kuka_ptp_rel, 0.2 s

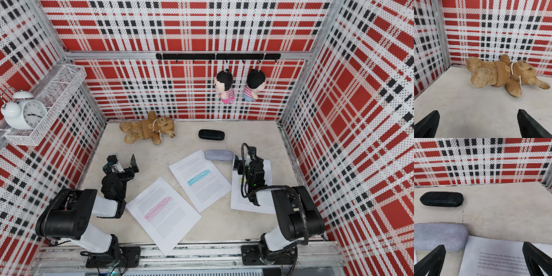R joints 9 89 24 48 8 4, 403 -262 112, 95 2 -31, 1 -100 -3, 91. L joints -2 91 13 76 -11 -3, 376 325 147, 99 16 -4, 16 -99 4, 91. Camera -112 -52 899, 63 -2 -78, -2 -100 1

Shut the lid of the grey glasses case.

R: PTP_REL {A1 -2.78, A2 1.50, A3 -3.12, A4 4.12, A5 -1.07, A6 -1.09}
R: GRIP(92.0)
L: GRIP(92.0)
